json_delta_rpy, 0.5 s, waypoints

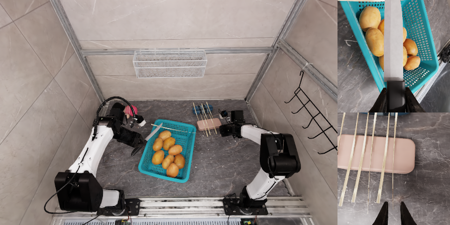R 417 -283 64, 54 14 -83, 25 -97 0, 18. L 250 194 205, 11 -59 -80, -52 -72 46, 24. Camera -133 54 883, 65 1 -76, 0 -100 -1

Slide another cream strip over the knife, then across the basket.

{"right": {"position": {"x": 10.1, "y": 2.9, "z": -15.4}, "rotation": {"roll": 0.0, "pitch": 0.3, "yaw": 0.1}, "grip": 0.20}, "left": {"position": {"x": 0.3, "y": -0.1, "z": 0.1}, "grip": 0.00}}
